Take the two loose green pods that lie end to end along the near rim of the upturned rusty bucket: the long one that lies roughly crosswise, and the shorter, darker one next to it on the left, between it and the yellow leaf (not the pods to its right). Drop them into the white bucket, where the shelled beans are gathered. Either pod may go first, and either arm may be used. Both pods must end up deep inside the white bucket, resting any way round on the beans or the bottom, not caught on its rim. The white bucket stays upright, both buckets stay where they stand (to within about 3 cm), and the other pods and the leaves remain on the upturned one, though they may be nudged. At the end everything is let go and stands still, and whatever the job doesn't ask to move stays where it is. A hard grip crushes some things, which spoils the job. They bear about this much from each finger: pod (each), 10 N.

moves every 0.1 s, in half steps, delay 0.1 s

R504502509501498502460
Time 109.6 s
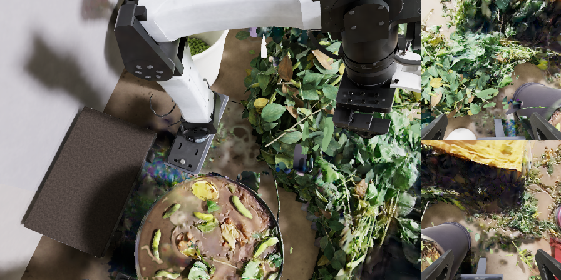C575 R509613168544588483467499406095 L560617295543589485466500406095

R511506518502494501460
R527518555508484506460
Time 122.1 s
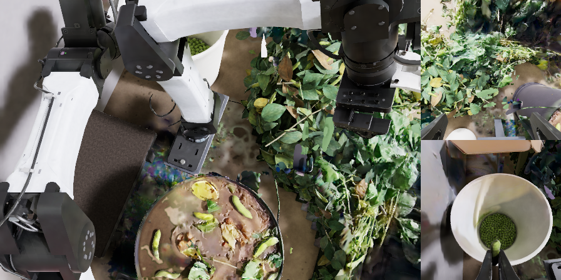C575 R464650357533560573589506455010 L560617295543589485466500406095

R557532576510508483500
R540534551507506488500
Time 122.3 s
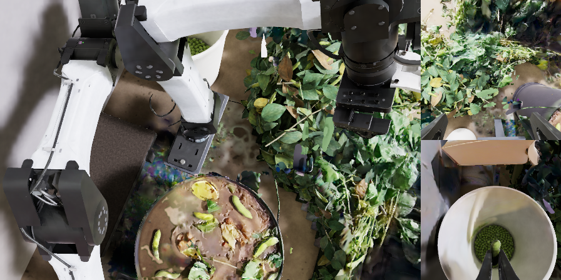C575 R470652365538555574588502453010 L560617295543589485466500406095

R527530530504504491500
R518526520502504493500
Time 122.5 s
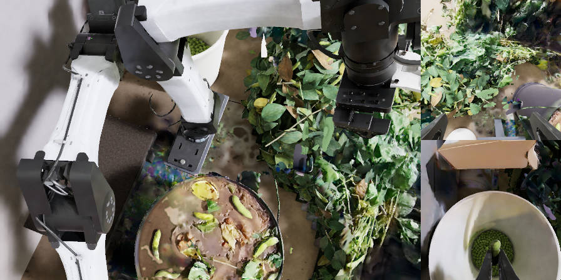C575 R472654368539554574588501453010 L560617295543589485466500406095

R515518517503504495500
R514514513505504497500
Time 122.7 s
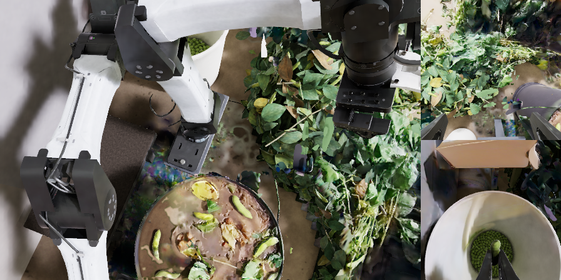C575 R472655369539554574588500453010 L560617295543589485466500406095

R513516511503504497500
R515520509
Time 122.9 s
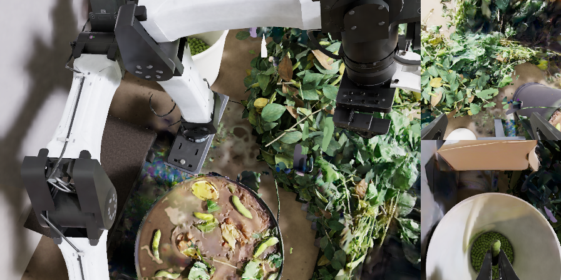C575 R472654370540553575588500453010 L560617295543589485466500406095

R515520509
R512518507
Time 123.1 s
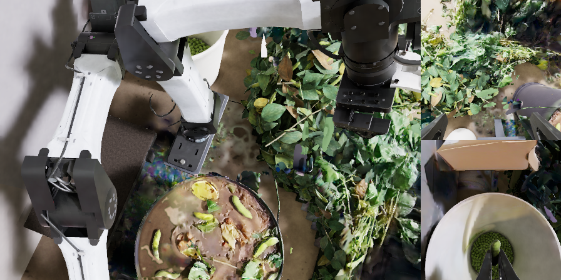C575 R473655370540553575588500453010 L560617295543589485466500406095

R510512506
R505502503
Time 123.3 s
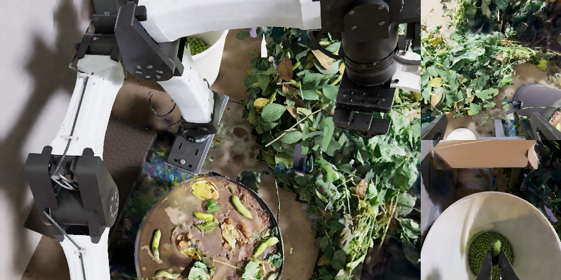C575 R474657370541553574588500452010 L560617295543589485466500406095

R501496502
hold
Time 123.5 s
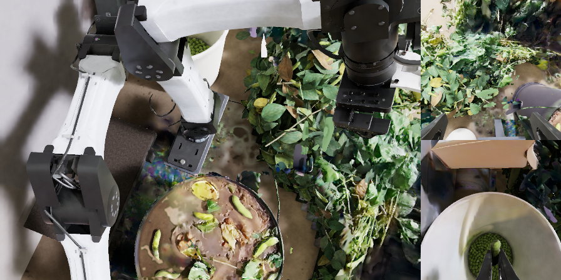C575 R474657371542552574587500451010 L560617295543589485466500406095

hold
hold
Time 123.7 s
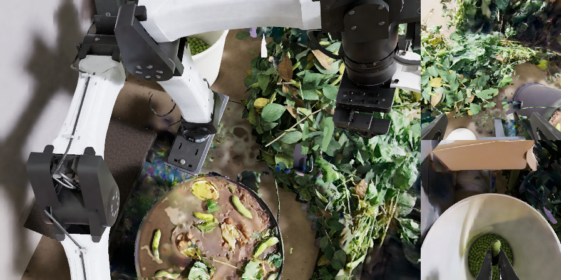C575 R474657371542552575587500451010 L560617295543589485466500406095

hold
R498502499498500501516
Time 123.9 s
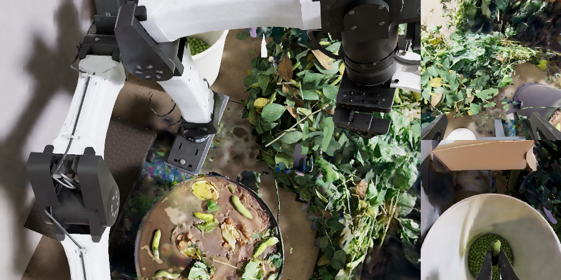C575 R474657371542552575587500451010 L560617295543589485466500406095

R498502499498500501516
R497500497498500501510
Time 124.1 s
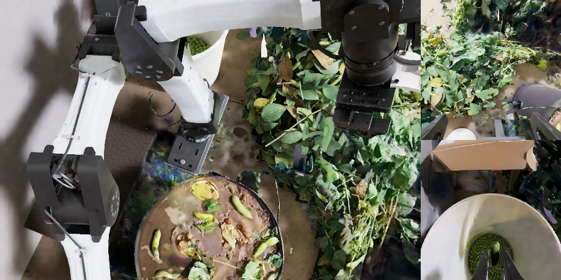C575 R474657371542552575587500451020 L560617295543589485466500406095

R497496495
R490484484
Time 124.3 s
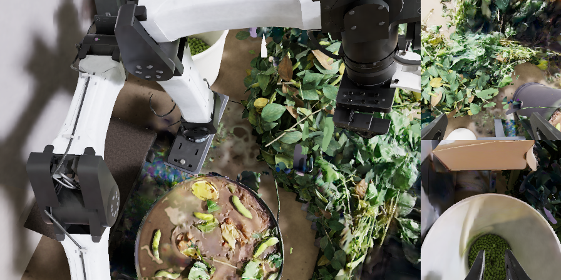C575 R474657371542552575587500451025 L560617295543589485466500406095

R483470473500498500500
R467450445501496504500
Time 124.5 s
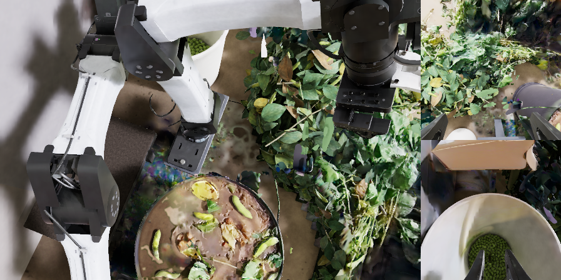C575 R474658370542553574587499451025 L560617295543589485466500406095

R454414425508496506500
R431378402509492518500
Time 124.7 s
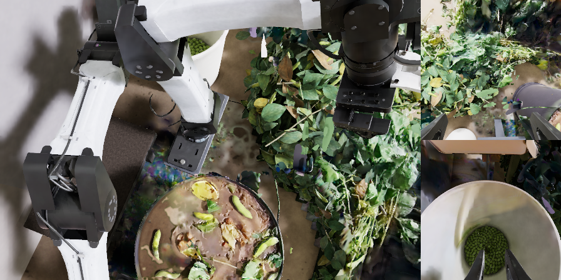C575 R473661364542557571587496452025 L560617295543589485466500406095

R414364390510490529500
R408382369500486539500
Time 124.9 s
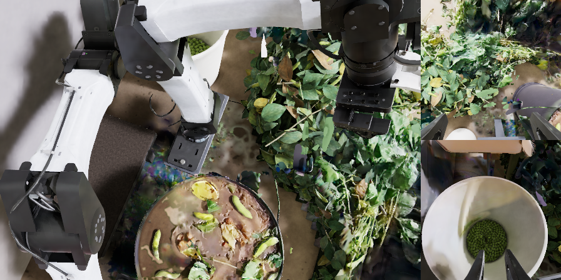C575 R469653357539558572588499453025 L560617295543589485466500406095

R407418351485484545500
R413456334469482547500
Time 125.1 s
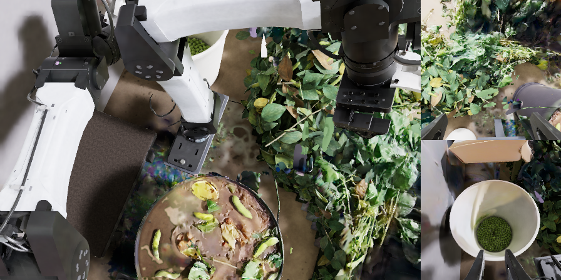C575 R463642348532559574589507456025 L560617295543589485466500406095

R415478324456478545500
R421492310446474539500
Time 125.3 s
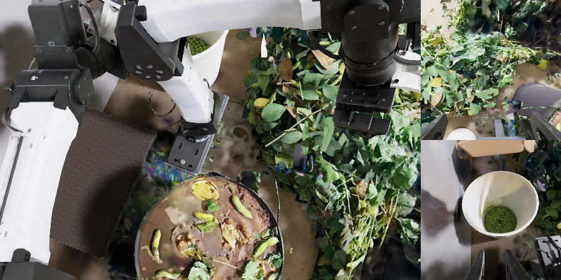C575 R458636337523565573590514459025 L560617295543589485466500406095

R425496298440472532500
R441504288435468521500
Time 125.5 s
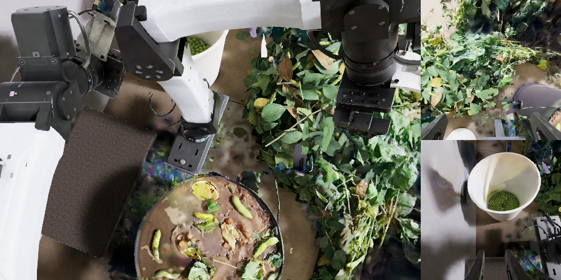C575 R453633325513573567591518463025 L560617295543589485466500406095

R451508281431466512500
R474516275428464502500
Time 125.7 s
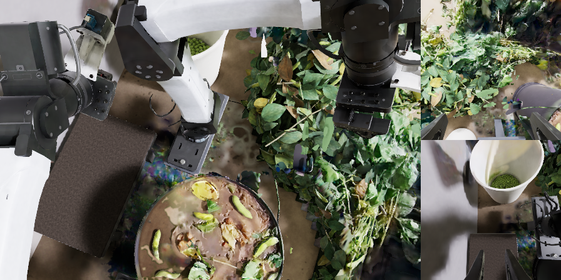C575 R450631312505581558592518466025 L560617295543589485466500406095

R492520271429464496500
R519524272432464491500
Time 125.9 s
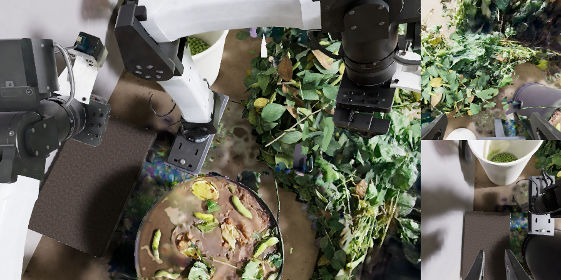C575 R448631298502589546595513471025 L560617295543589485466500406095

R540526275433464490500
R569534290436466492500
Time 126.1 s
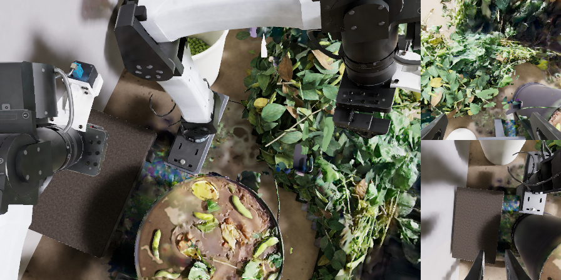C575 R450631283501594533597506478025 L560617295543589485466500406095

R581540303439466497500
R581552328449468503500
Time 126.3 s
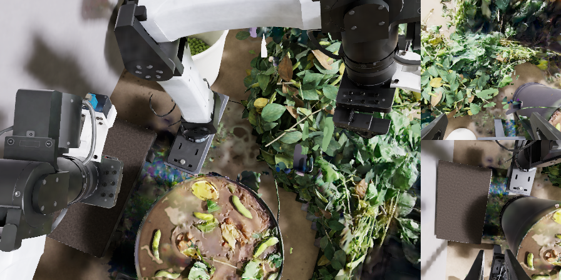C575 R458633270504598520598500482025 L560617295543589485466500406095

R574556348456470507500
R549552386471472510500
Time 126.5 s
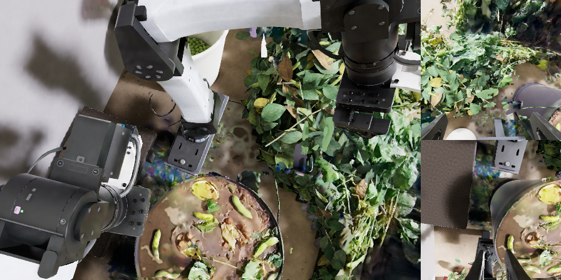C575 R467638258504600508599497485025 L560617295543589485466500406095

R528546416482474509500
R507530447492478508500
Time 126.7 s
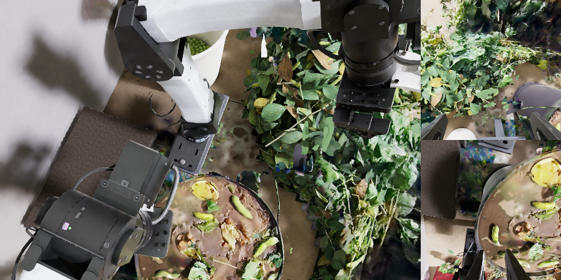C575 R473642250502600501599498488025 L560617295543589485466500406095

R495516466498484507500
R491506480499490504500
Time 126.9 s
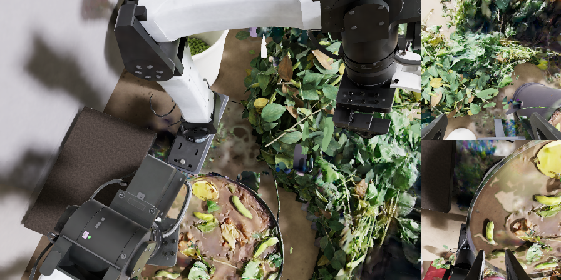C575 R475645247502600499600498493025 L560617295543589485466500406095

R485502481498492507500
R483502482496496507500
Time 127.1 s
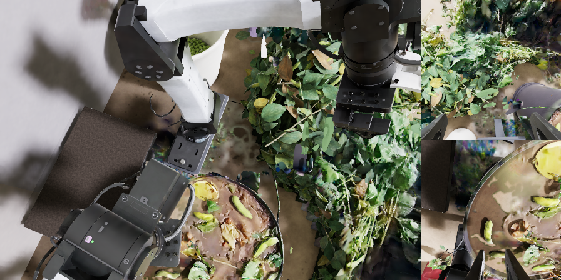C575 R476645247502600500600498495025 L560617295543589485466500406095

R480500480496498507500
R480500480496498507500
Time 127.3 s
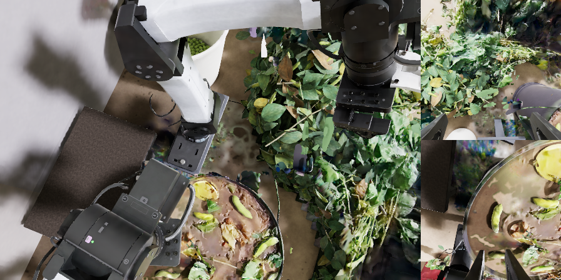C575 R476645247502600501600498496025 L560617295543589485466500406095

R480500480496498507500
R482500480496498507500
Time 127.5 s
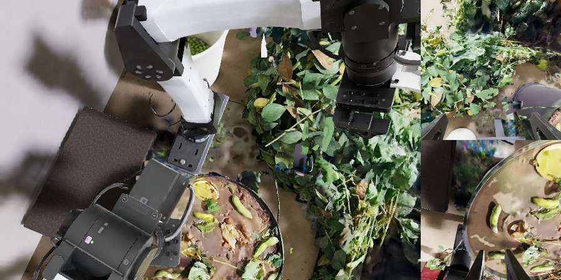C575 R476645247502600501600498496025 L560617295543589485466500406095

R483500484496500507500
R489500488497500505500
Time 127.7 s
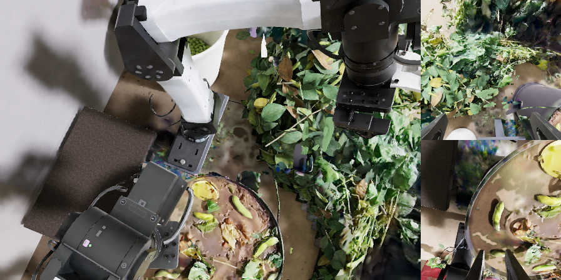C575 R475645246501600500600499497025 L560617295543589485466500406095

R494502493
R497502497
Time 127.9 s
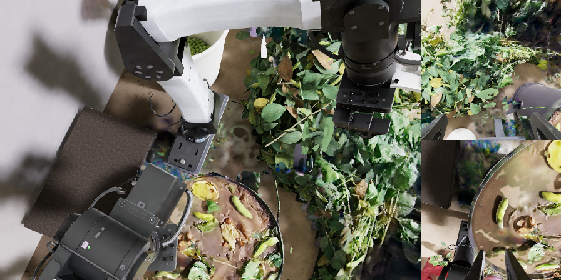C575 R474645245500600499600500497025 L560617295543589485466500406095

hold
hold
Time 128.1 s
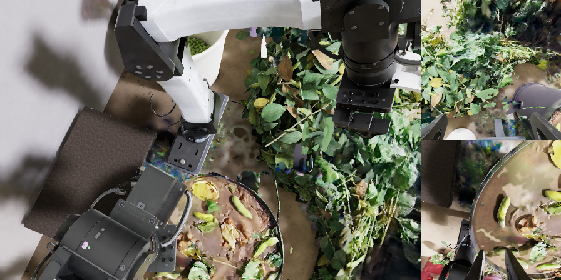C575 R473645244499600499600501497025 L560617295543589485466500406095

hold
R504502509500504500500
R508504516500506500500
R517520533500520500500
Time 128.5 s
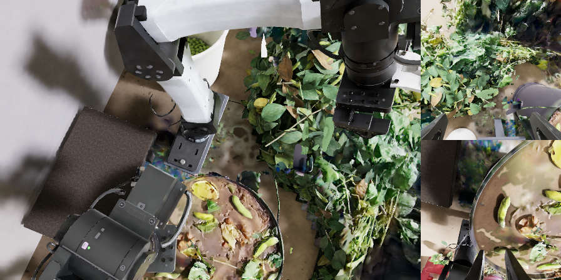C575 R473645244499600499600501496025 L560617295543589485466500406095

R525536549500532500500
R525548549503530497500
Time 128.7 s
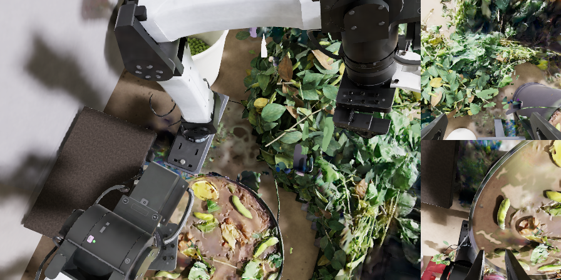C575 R474647246498600497600502493025 L560617295543589485466500406095

R521554540505524497500
R513546526505514497500
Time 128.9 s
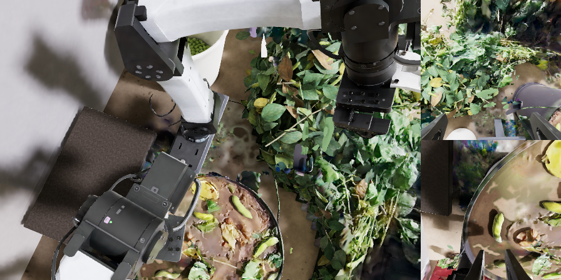C575 R475651248498600496599502486025 L560617295543589485466500406095

R510536524505508497500
R510522522505506497500
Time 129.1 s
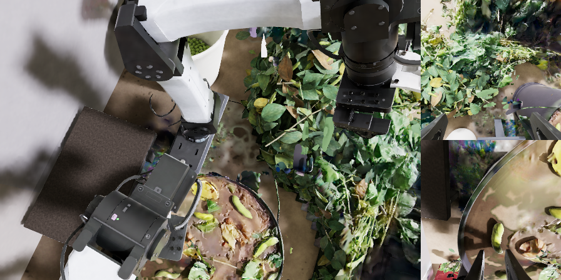C575 R476654249498600497599502483025 L560617295543589485466500406095

R509516518505504497500
R508510514
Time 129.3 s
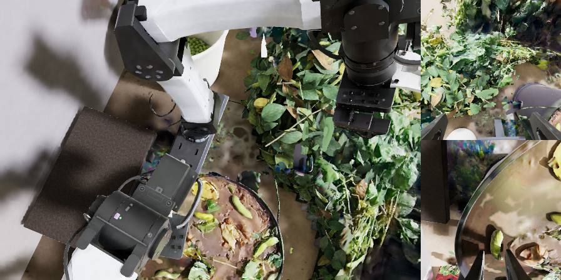C575 R476655249498600498598501482025 L560617295543589485466500406095

R505508513
R505504513
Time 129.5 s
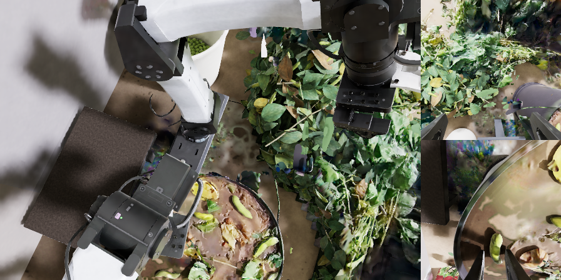C575 R476656250499600498598501482025 L560617295543589485466500406095

R505504511
R504504509
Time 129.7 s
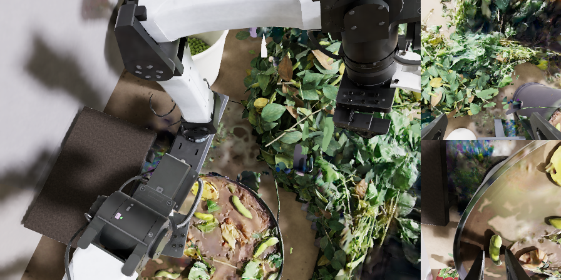C575 R476656250499600499598501482025 L560617295543589485466500406095

R503504505
R501502504
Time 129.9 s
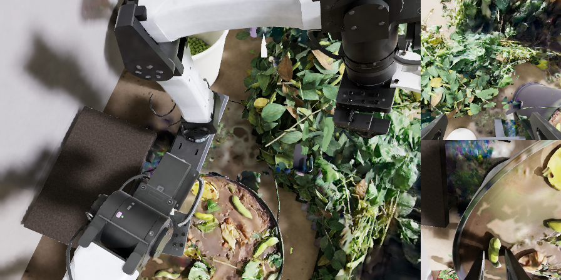C575 R477656251499600499598501481025 L560617295543589485466500406095

hold
hold
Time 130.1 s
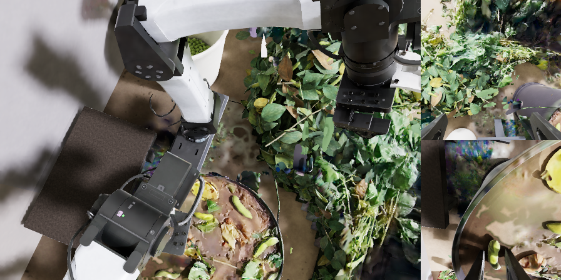C575 R477657251499600500598501481025 L560617295543589485466500406095

hold
R500500500498500501484
